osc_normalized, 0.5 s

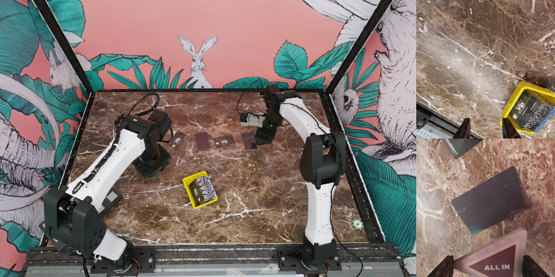R 445 -191 61, 5 15 -99, 93 -36 -1, 63. L 245 199 158, -2 1 -100, 68 -73 -1, 30. Camera -93 42 893, 54 -2 -84, -1 -100 1

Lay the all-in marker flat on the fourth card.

[0.055, 0.139, -0.092, 0.000, 0.000, 0.000, -0.19, 0.000, 0.000, 0.000, 0.000, 0.000, 0.000, 0.37]
